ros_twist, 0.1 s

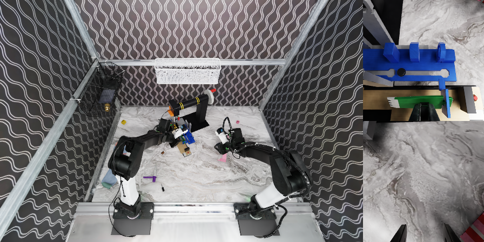R 354 -168 55, 49 39 -78, 51 -86 -11, 40. L 390 71 72, 32 -63 -71, -90 -43 -3, 9. Camera -125 62 900, 63 0 -78, 0 -100 0

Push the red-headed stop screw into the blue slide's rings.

right_twist: {linear: {x: -0.024, y: -0.139, z: -0.018}, angular: {x: 0.13, y: -0.16, z: 0.09}}
right_gripper: {position: 0.040}
left_twist: {linear: {x: 0.004, y: -0.005, z: 0.010}, angular: {x: 0.18, y: 0.10, z: 0.01}}
left_gripper: {position: 0.000}
